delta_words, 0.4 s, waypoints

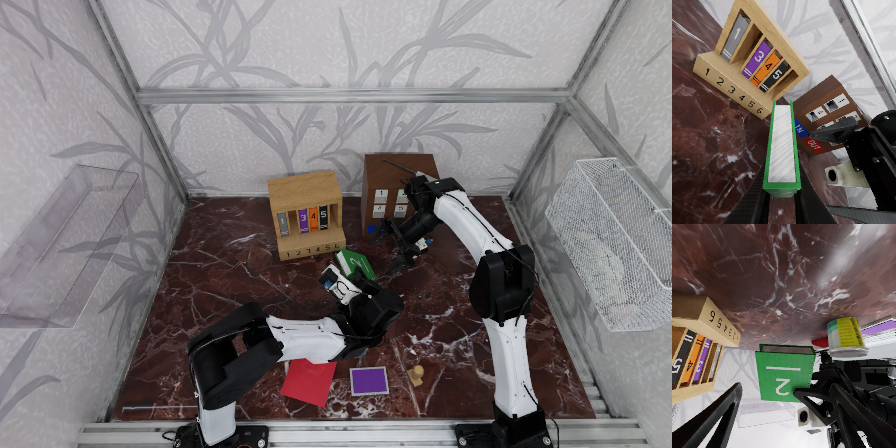R 116 743 514, -67 71 -22, 34 4 -94, 93. L 48 743 459, -10 25 96, 66 -71 25, 22. Camera 889, 0 77 64, 100 0 0

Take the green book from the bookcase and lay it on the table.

R left 9 down 2 near 9 tipnear 3 tipright 1 open 1 L left 2 up 1 near 3 tipaway 0 close 22
